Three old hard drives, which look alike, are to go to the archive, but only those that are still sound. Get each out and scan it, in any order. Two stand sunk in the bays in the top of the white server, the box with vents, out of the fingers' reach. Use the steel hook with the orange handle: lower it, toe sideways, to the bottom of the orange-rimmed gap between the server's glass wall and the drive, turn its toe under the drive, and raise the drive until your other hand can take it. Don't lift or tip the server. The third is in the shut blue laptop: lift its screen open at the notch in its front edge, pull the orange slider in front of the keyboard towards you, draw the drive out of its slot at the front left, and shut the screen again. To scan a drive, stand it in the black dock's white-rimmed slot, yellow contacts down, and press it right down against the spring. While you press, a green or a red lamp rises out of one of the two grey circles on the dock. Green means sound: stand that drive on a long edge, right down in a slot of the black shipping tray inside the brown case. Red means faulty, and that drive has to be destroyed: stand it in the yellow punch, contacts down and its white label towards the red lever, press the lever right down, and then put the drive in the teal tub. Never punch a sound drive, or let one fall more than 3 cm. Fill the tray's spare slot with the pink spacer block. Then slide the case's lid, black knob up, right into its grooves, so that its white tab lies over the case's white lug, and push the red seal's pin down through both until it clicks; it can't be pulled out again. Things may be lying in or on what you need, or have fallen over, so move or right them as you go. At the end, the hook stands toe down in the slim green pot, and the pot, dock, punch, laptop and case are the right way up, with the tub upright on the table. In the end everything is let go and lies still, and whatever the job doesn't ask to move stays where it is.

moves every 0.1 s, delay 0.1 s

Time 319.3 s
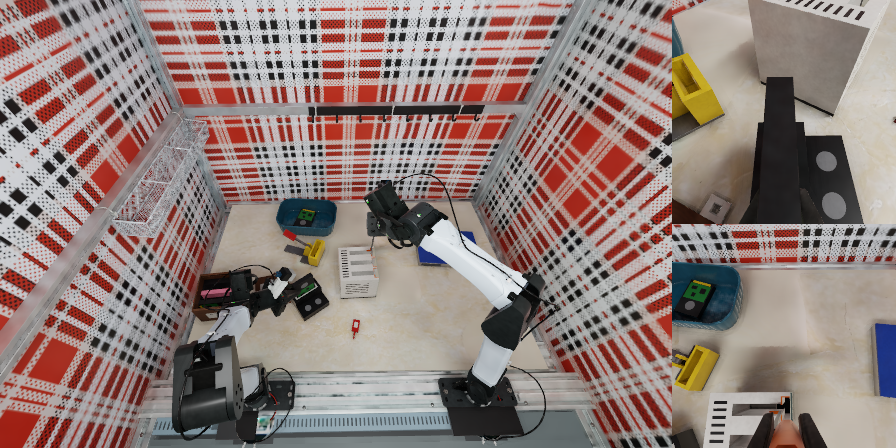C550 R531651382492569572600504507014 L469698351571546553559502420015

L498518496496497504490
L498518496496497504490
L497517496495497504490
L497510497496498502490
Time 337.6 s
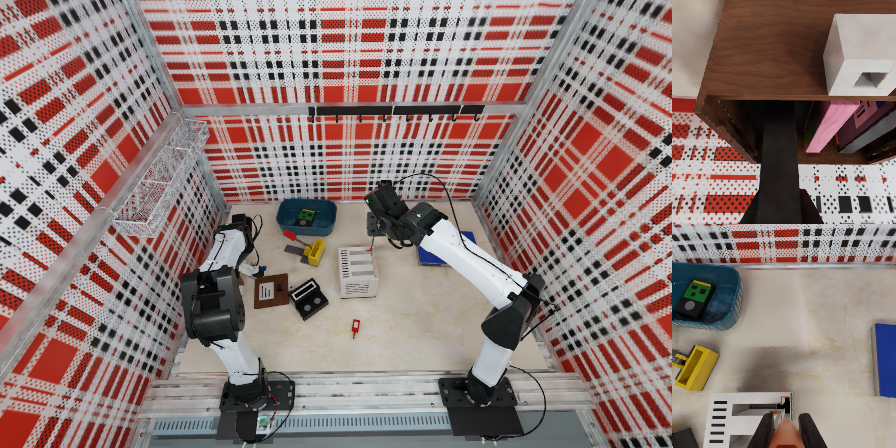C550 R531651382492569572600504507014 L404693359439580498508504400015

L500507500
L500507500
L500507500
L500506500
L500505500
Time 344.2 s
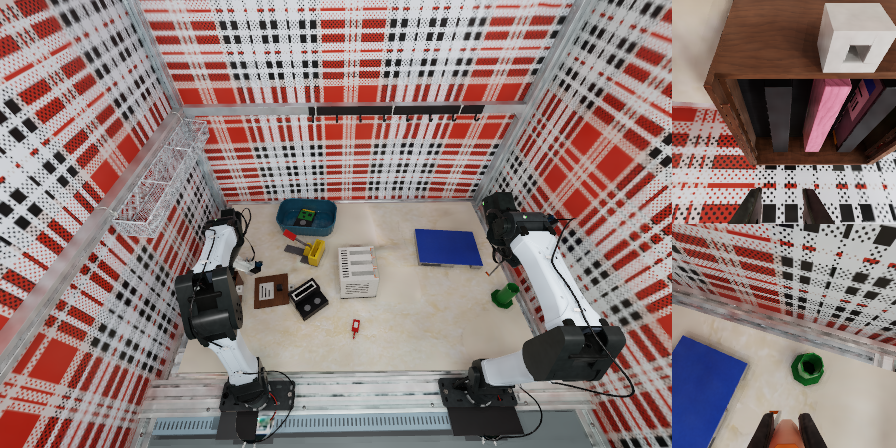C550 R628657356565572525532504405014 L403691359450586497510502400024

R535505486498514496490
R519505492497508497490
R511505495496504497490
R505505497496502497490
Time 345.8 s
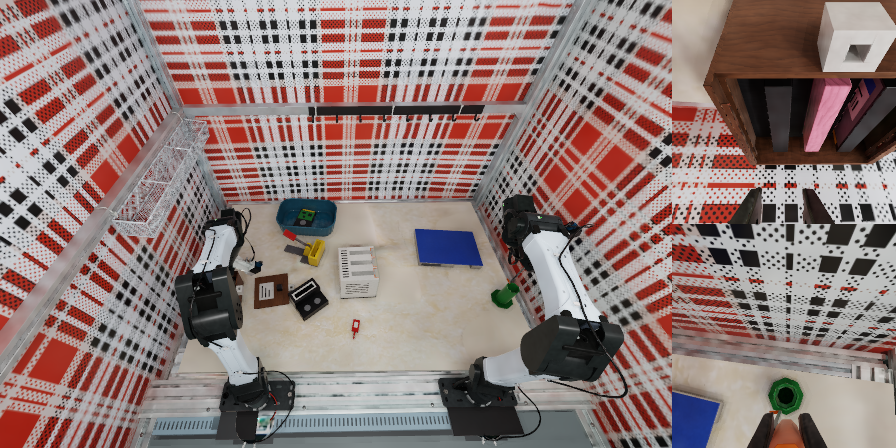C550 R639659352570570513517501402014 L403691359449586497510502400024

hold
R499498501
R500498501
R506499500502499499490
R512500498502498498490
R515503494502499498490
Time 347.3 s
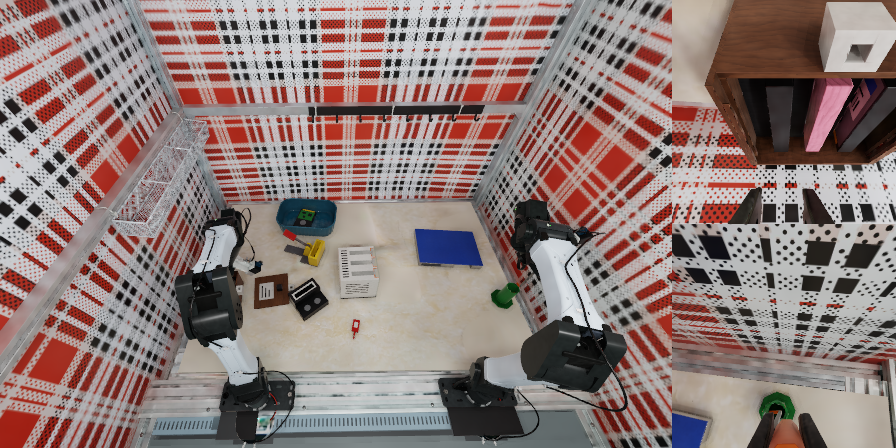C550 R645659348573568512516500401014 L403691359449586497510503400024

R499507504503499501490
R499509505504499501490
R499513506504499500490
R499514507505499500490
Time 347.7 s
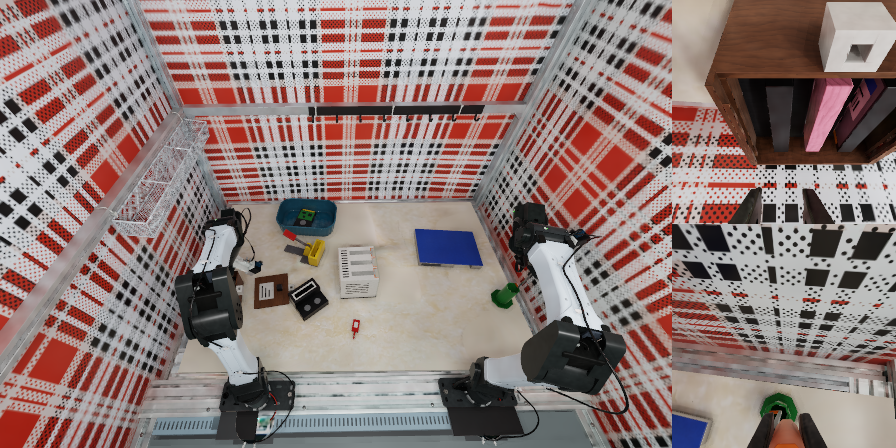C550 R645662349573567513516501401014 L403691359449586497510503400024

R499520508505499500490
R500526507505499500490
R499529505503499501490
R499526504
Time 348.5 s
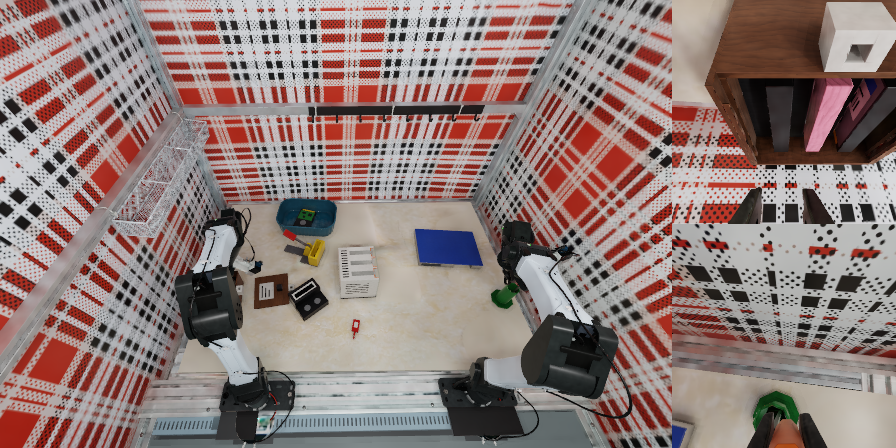C550 R645678349573567513517502401014 L403691359449586497510503400024

R498511503
R498509503
R498509502
R498510501500499501490
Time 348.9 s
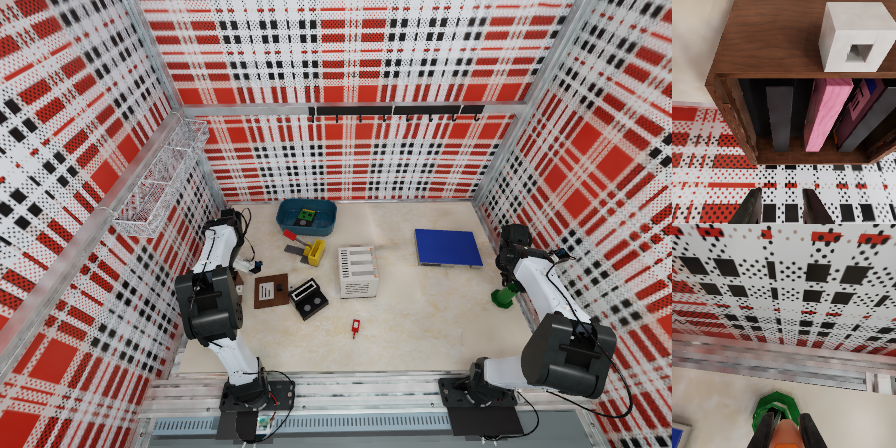C550 R645680349573567514517502401014 L403691359449586497510503400024

R498510500
R498508501
R498505501
R498503502
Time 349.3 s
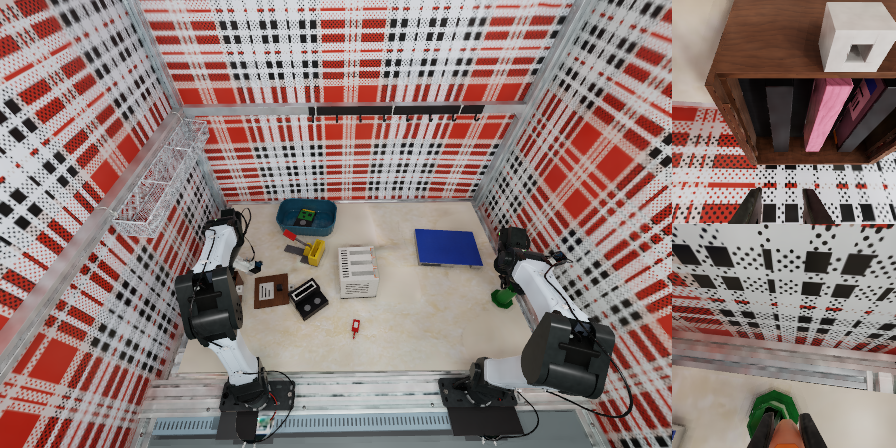C550 R645683348573567513517502401014 L403691359449586497510503400024

R498502502
R498502502
R498502501
R498502501
R498502501
R499501501
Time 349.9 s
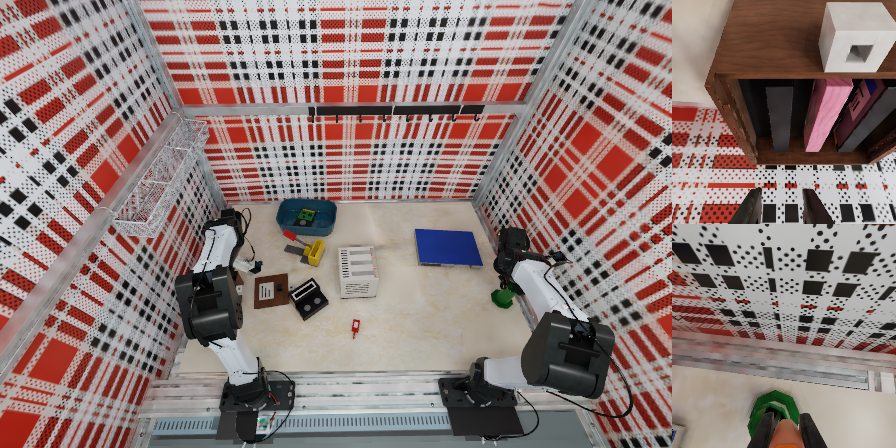C550 R645683348573567514517502401014 L403691359449586497510503400024

hold
hold
hold
hold
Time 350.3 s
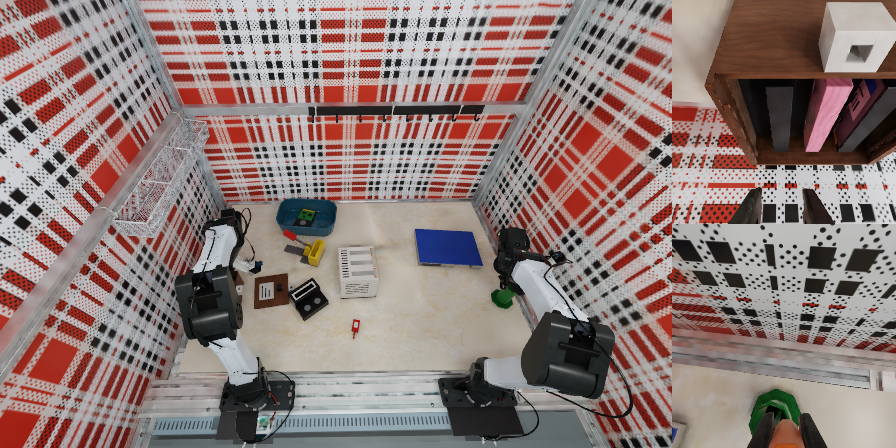C550 R645684349572568514517502402014 L403691359449586497510503400024

R500500500499500501526 L508501500505492497515
R500500500499500500526 L515501501510484495515
R492494493497502501520 L524501501515476491508
R483489485496504501500 L531501502519471488500
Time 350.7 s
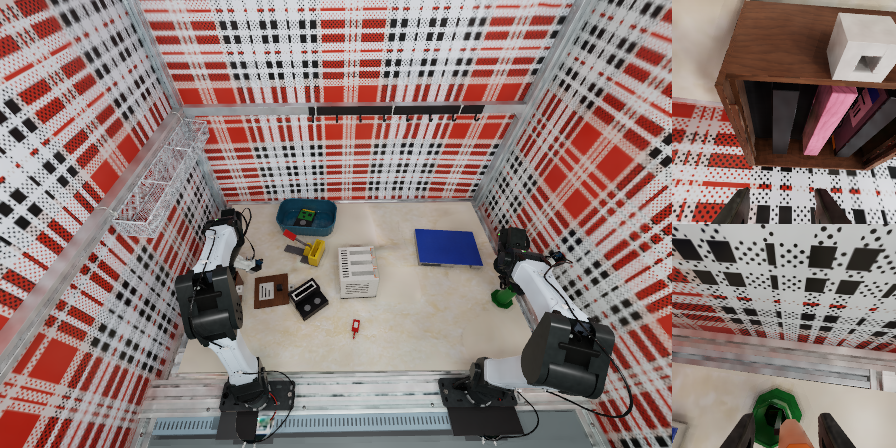C550 R645684349572568514517502402037 L403691359450587498515506401038

R476479487497503500500 L538502503521465486500
R476469489500503499500 L543503504523460484500
R481467493502503497500 L547504504523456483500
R485469495502502497500 L548506504522453481500
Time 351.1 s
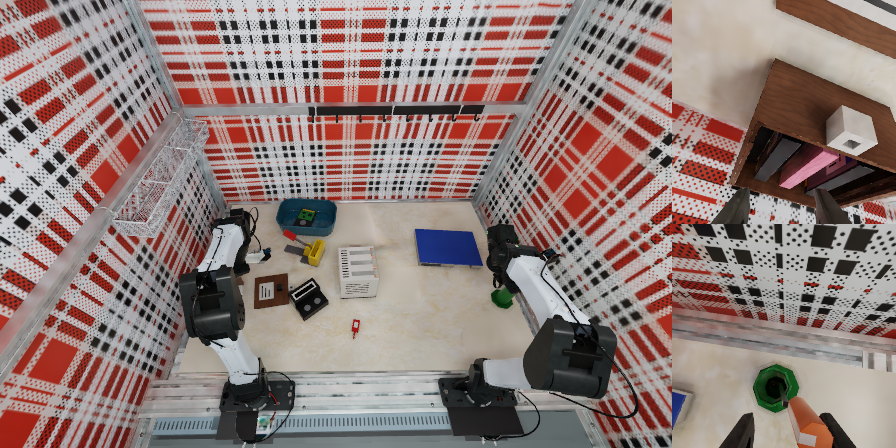C550 R637681348569571514520500402038 L413693361459591500543519412038

R493480493501503497500 L548510502520451480500
R500487492500504497500 L548513502518450480500
R504491492499504497500 L549515504516450480500
R504491494500503496500 L549516507514450480500
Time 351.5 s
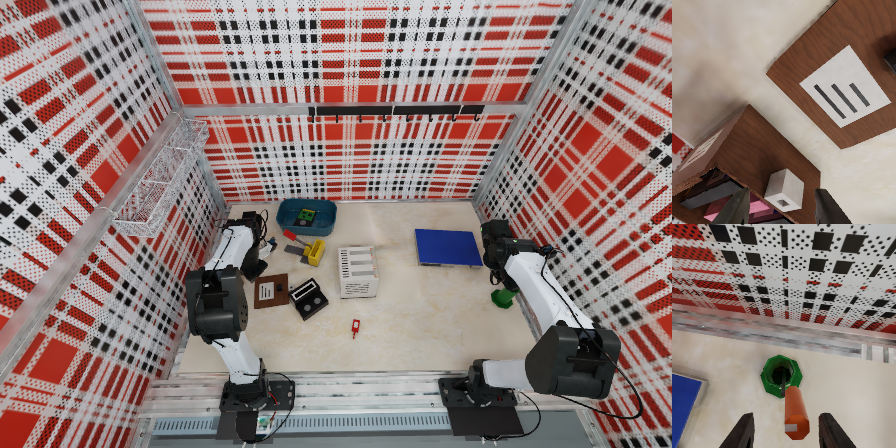C550 R632675348569570516520502402038 L426698361473596500579523443038

R504490496500503496500 L546518508511452481500
R504490497501503496500 L544522507508455482500
R504491498501502497500 L538524505504462484500
R503495498 L534525503502468486500
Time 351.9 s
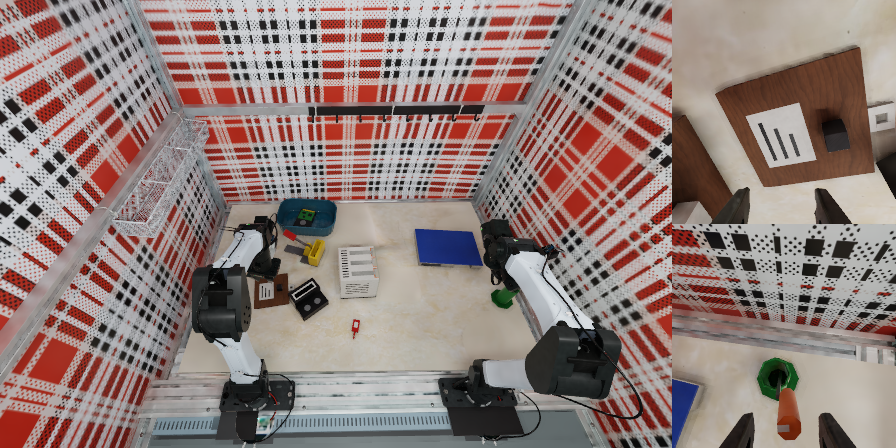C550 R633674347571569514518502402038 L440705362488599501599512489038

R501497499 L525519503501476490500
L520515502501482492500
L513508503501489495500
L509504503501493496500
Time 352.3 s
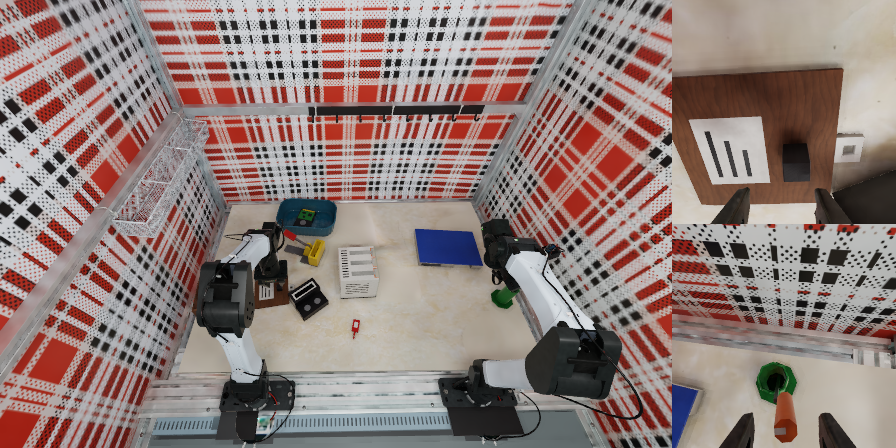C550 R634673346572568514518501402038 L446712362495600499599505510038

L507501503501496497500
L506500502501498497500
L505499502
L505499502
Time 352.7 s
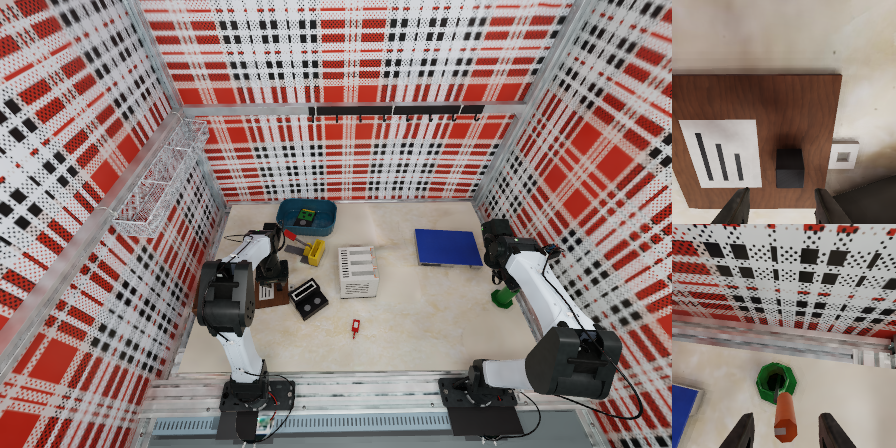C550 R634673346572568514517501402038 L448713362497600499599503515038

L504499501
L503499501
L502499501
hold
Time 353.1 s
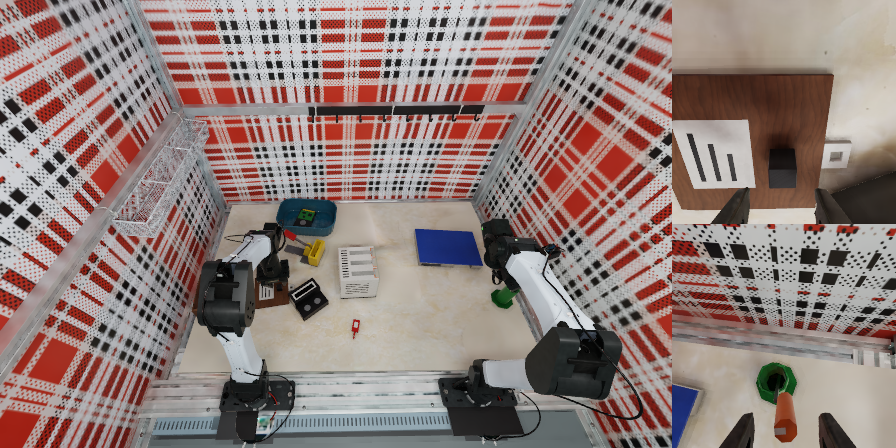C550 R634673346572568514517501402038 L449713362499600499599501516038

hold
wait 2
L500506503501500500500
L500512506502500500500
L500516504
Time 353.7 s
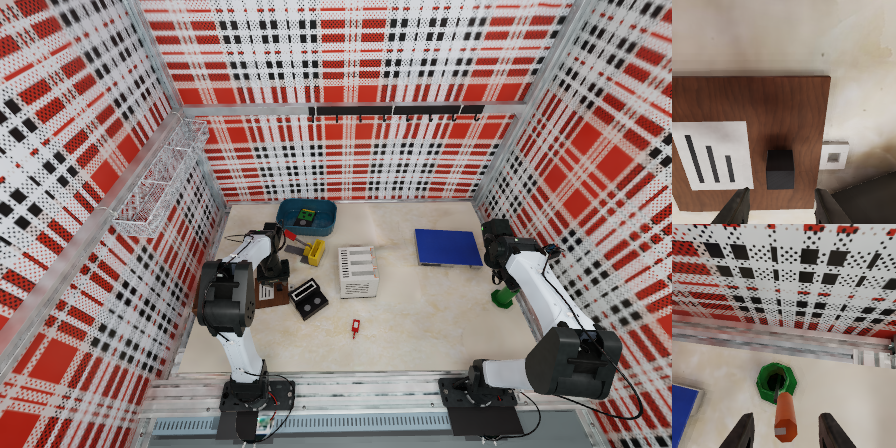C550 R634673346572568514517502402038 L449713363499600500599501516038

L500518501
L500516498
L500514498499500500500
L500510498
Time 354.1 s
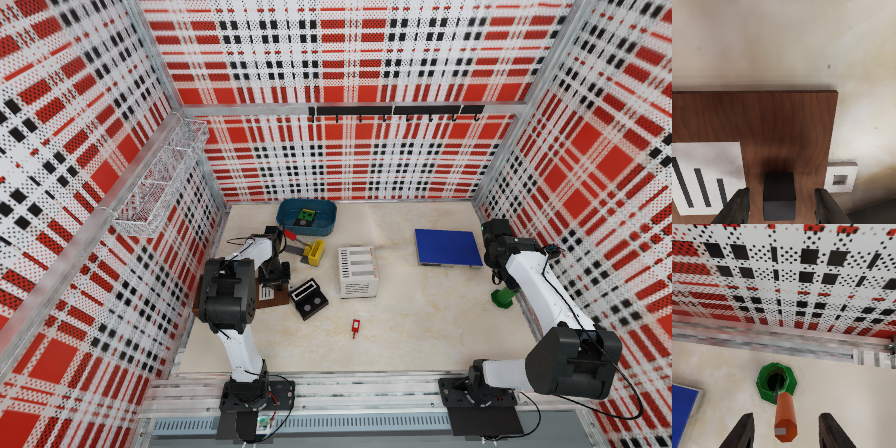C550 R634673346572568514517502402038 L449717363499600501599501516038

L500507499
L500504498
L500503498
L500503497
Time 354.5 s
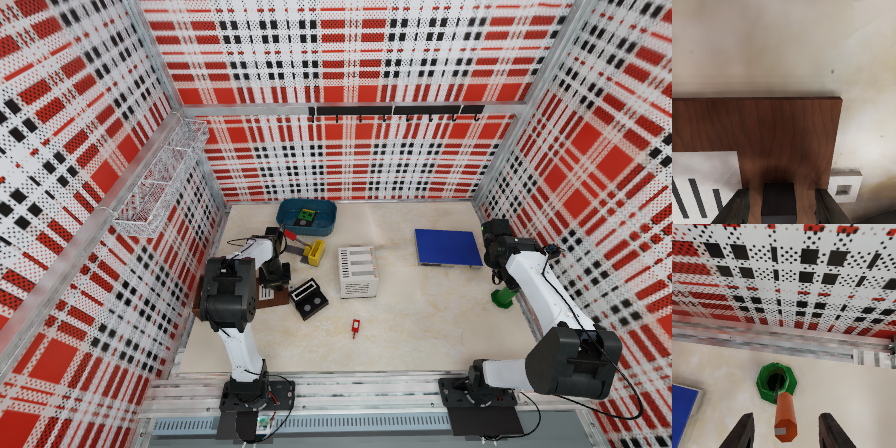C550 R634673346572568514517502402038 L449719363499600501599501516038

L500503497
L500503497499500500463
L500502498499500500463
L500501499500500500484
L500502499500500499484
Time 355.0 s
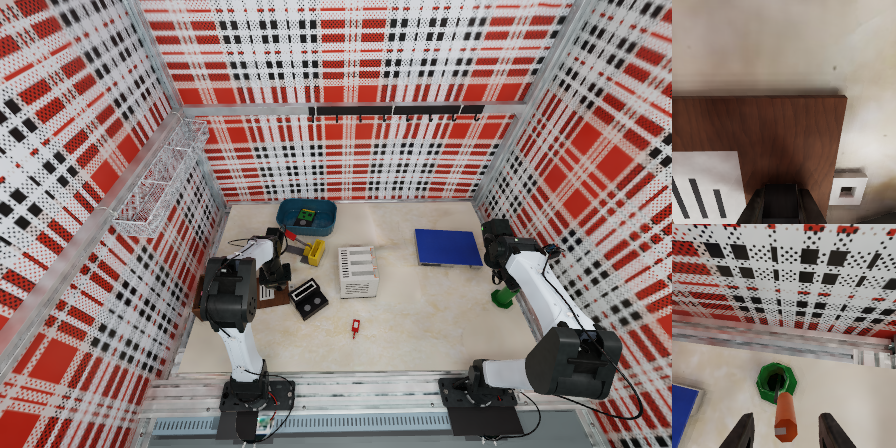C550 R634673347572568514517502402038 L449719363498600500599501516018

L500502499500500499484
L496493495498500500490
L493485491496500500490
L493474492496500500490
L493464493497500500490
L494455499
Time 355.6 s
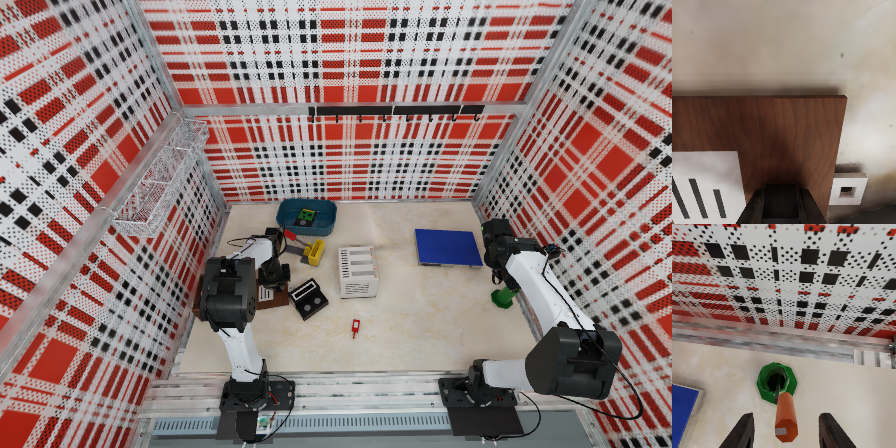C550 R634673347572568514517502402038 L448718361499600497599501516018

L495450503503501500490
L495452505505501501490
L495458504505500501490
L495469501504500501490
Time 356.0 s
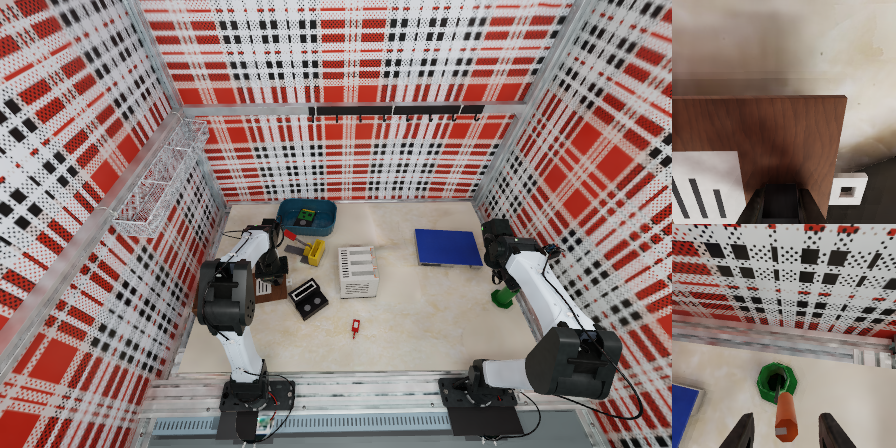C550 R634673347572568514518502402038 L448708363500600498599500516018

L495477500
L495481500
L495482502503501501490
L495482503504501501490
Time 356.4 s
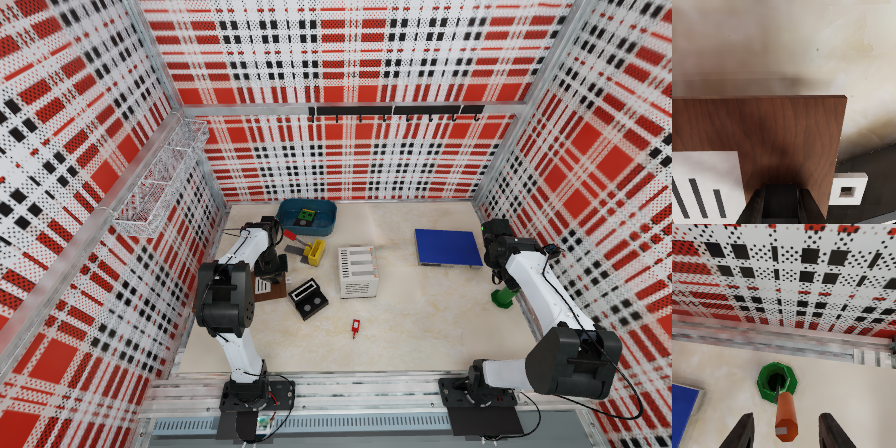C550 R634673347572568514518502402038 L448706362500600497599500516018

L496484503504501501490
L497489502
L498496501
hold
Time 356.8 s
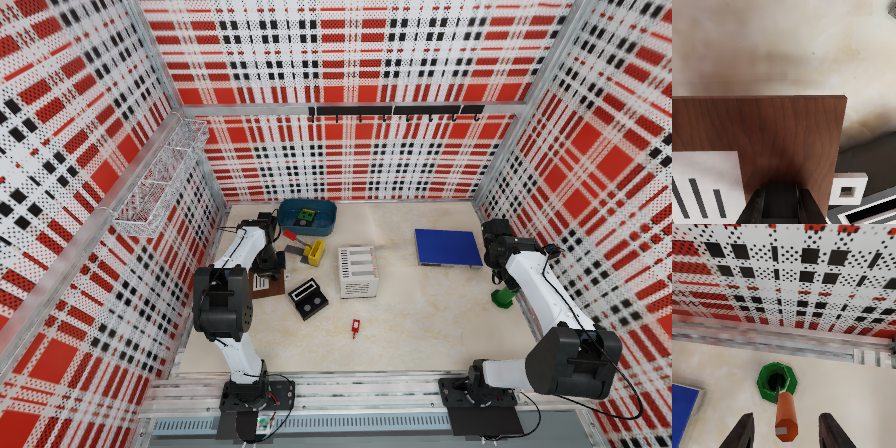C550 R634673347572568514518502402038 L448701363500600501599500516018

L499502500
L499502500
L499502500
L500502500
L500502501
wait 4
L500492496498501500490
L500482491497503499490
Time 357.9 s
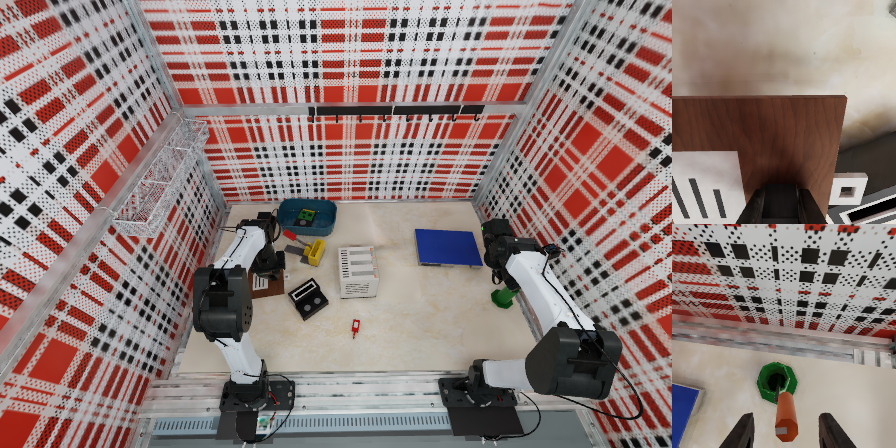C550 R634673347572568514518502402038 L447701363500600501599500515018

L498476488500504499490
L495475485503505499490
L494485484502504499490
L494495484501503499490
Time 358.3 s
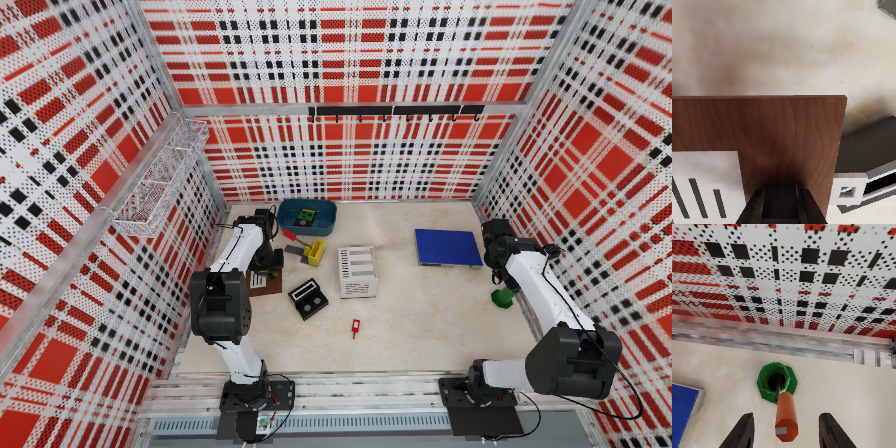C550 R634673347572568514518502402038 L446695362500600503599500512018

L496507485498503499490
L497511487497502499490
L496507492
L495505494
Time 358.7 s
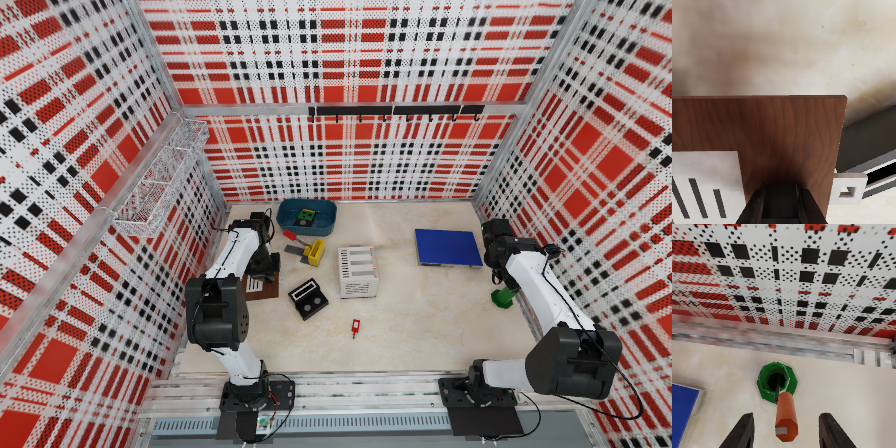C550 R634673347572568514518502402038 L444696358500600500599500511018

L494505495500500499490
L495504495
L497502497
L499501497
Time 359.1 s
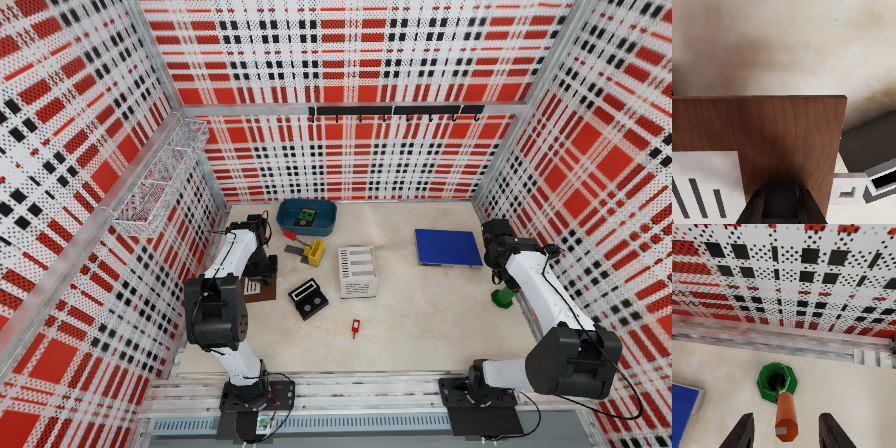C550 R634673347572568514518502402038 L442698357500600499599500511018

L500501497
L501500497
L501500497
L501500497
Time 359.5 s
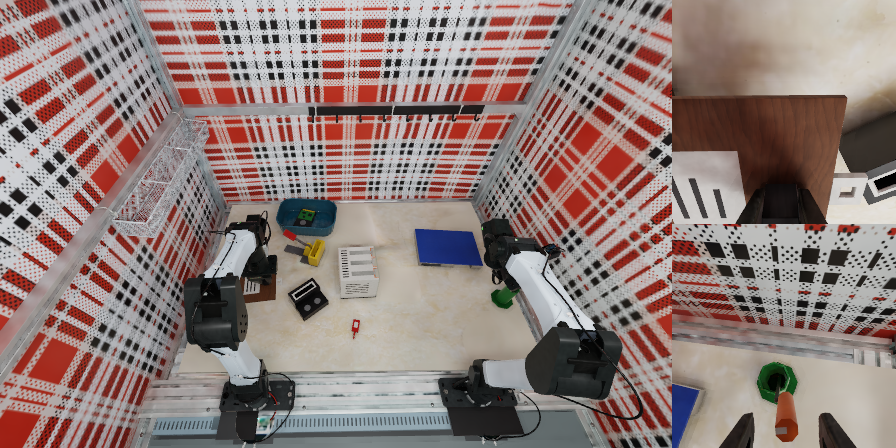C550 R634673347572568514518502402038 L442698357500600499599500511018

L501500497
L500499499
L500498500
hold
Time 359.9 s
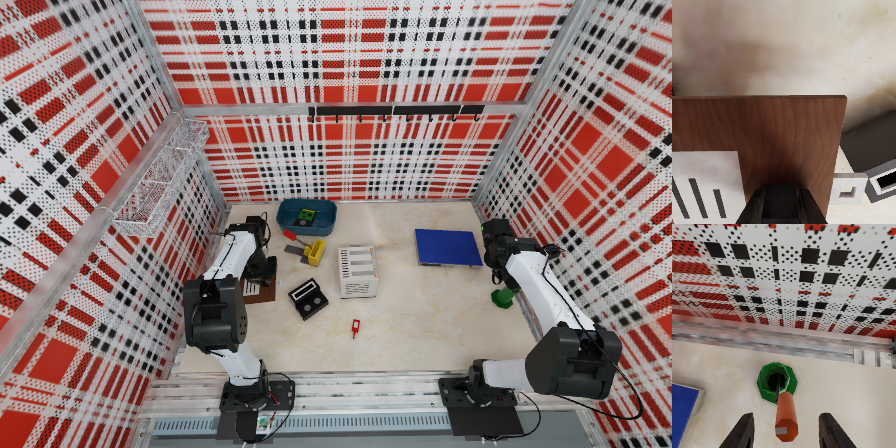C550 R634673347572568514518502402038 L442698356500600500599500511018

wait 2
L498501501
L494502501501501499490
L491503501
L490505500
L492505499
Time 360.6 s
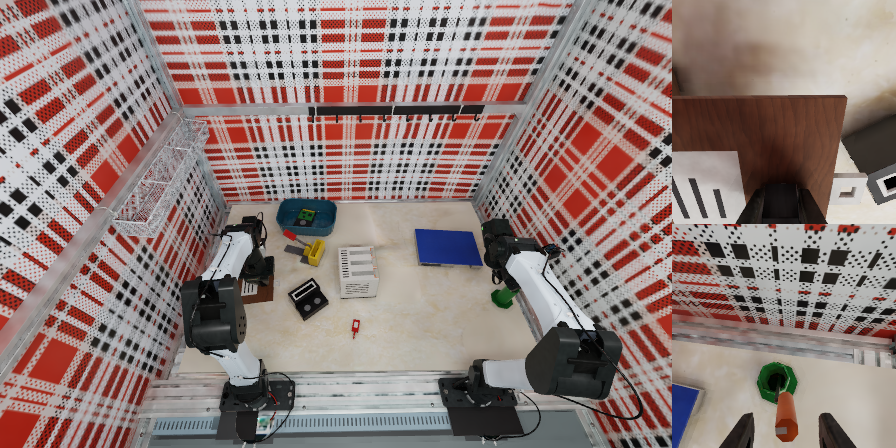C550 R634673347572568514518502402038 L440698356500600500599500511018

L493505499
L493503499
L492502499
L491502499500500501490
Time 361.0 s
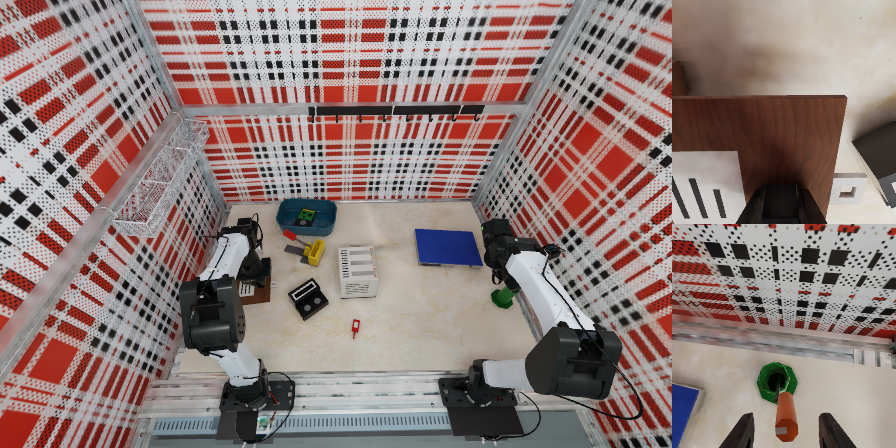C550 R634673347572568514518502402038 L437699356501600501599499510018

L491503499
L491503498
L489503498499501502490
L489504498
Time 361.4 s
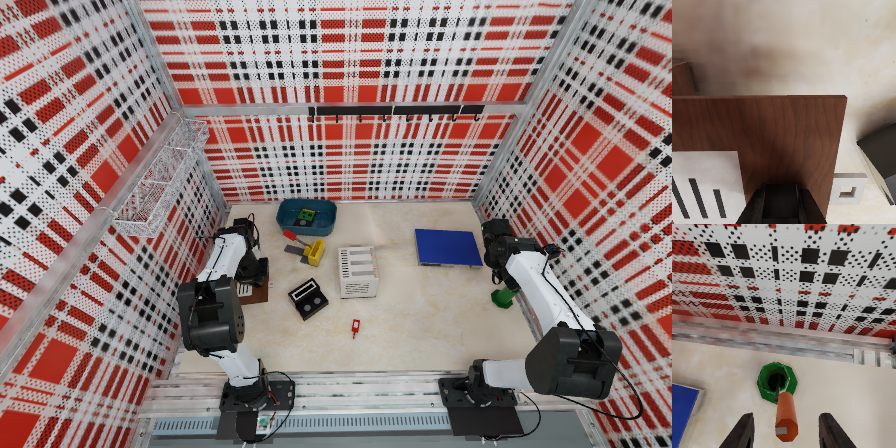C550 R634673347572568514518502402038 L436699356502600502599498511018

L488504498498500503490
L489504498498500503490
L490504499498500503490
L490504499498499503490
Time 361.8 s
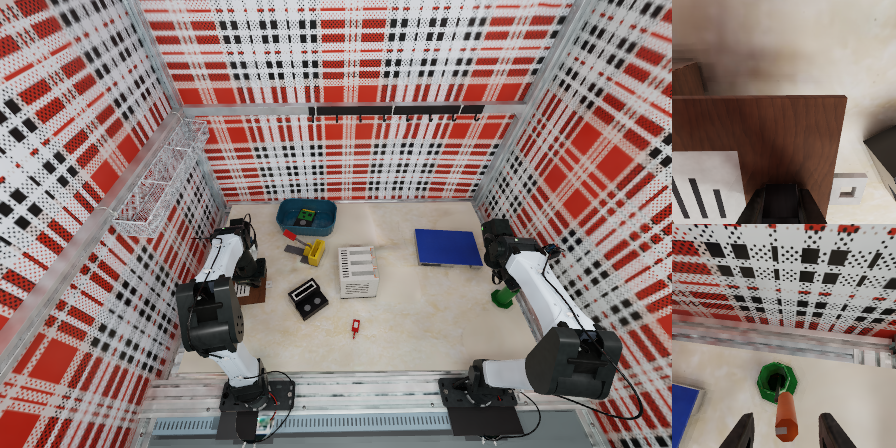C550 R634673347572568514518502402038 L434699356501600502599498510018

L491504499498499503490
L491504499498499503490
L491504499498499503490
L491504499498499503490
L492504499498499503490
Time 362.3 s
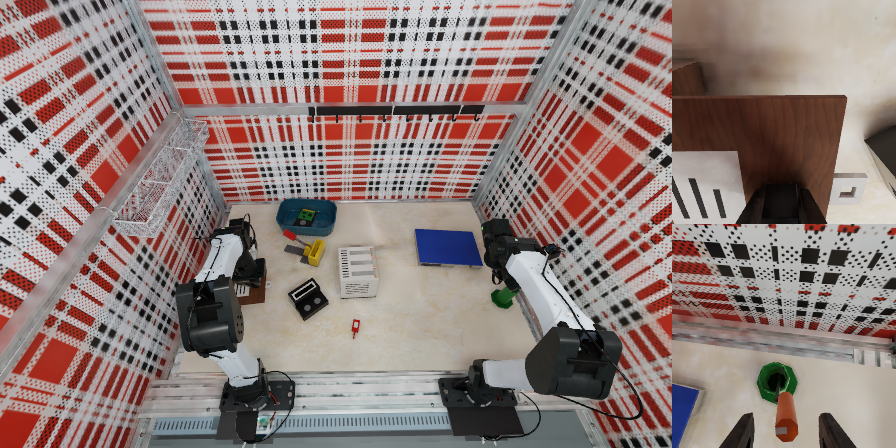C550 R634673347572568514518502402038 L434699355501600502600498509018

L492504500499499503490
L493504500499499503490
L494503500
L497502500
